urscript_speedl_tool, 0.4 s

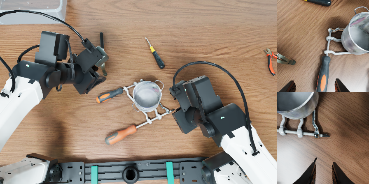R 125 737 199, -21 92 33, 85 0 53, 20. L -131 687 306, 54 78 32, 60 -8 -80, 42. Camera 841, -1 94 34, 100 2 0

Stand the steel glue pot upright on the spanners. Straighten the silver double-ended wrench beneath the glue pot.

speedl(in_tool([0.000, 0.000, 0.000, 0.00, 0.00, 0.00]), a=5) # right
rq_move(202) # right
speedl(in_tool([0.002, 0.000, 0.000, 0.00, 0.00, 0.00]), a=5) # left
rq_move(148) # left
